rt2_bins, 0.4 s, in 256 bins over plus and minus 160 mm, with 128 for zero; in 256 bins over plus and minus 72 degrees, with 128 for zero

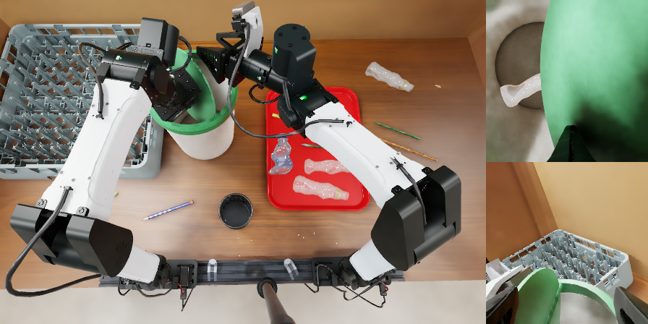R 454 87 346, 55 83 -8, 78 -54 -32, 65. L 394 156 229, 35 -15 -93, 54 -77 33, 0. Camera 63 30 785, 31 0 -95, -2 -100 0

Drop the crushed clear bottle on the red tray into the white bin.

0 101 64 102 129 155 109 49 128 128 128 128 128 128 255
